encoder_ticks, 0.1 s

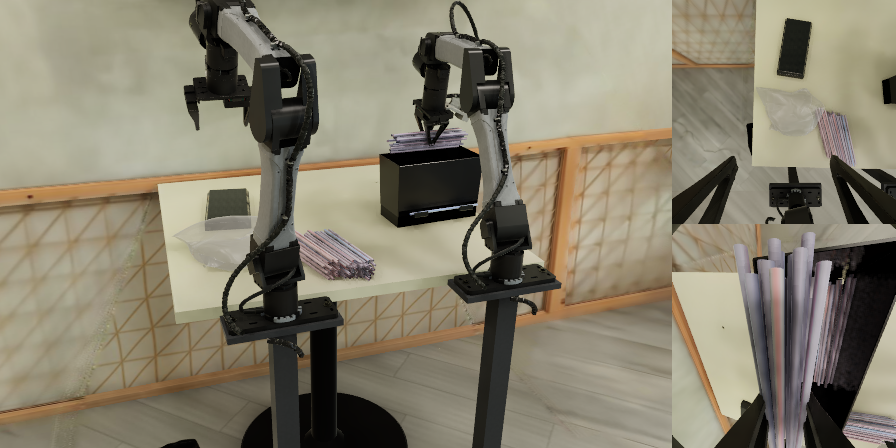R joints -4 119 122 -80 1 83, 442 -265 199, 23 -4 -97, -97 -5 -23, 30. L joints 13 77 99 -84 6 11, 275 275 317, 46 0 -89, 0 -100 1, 93. Camera -1004 455 613, 88 -29 -37, -31 -95 0
2005,3397,3433,1142,2062,2998,30,2192,2927,3169,1088,2115,2174,93

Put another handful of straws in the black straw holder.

2003,3371,3336,1231,2061,2996,0,2192,2927,3169,1088,2115,2174,93
